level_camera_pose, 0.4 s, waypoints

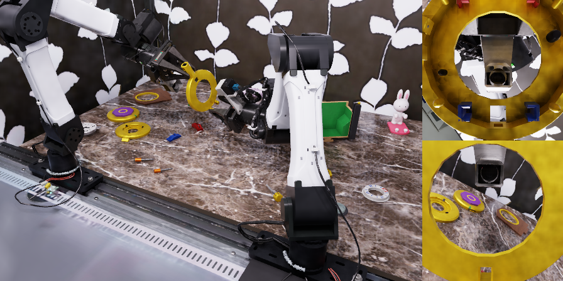R 14 406 944, -80 2 59, 50 -52 70, 47. L -62 301 918, 86 23 -45, 50 -49 71, 21. Camera 527, -1 48 88, 100 1 0
R504602486420502559550448570047 L484575480586523455550451571021

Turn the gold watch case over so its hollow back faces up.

R504602486420502559550449570048 L485575479587522455550450571007
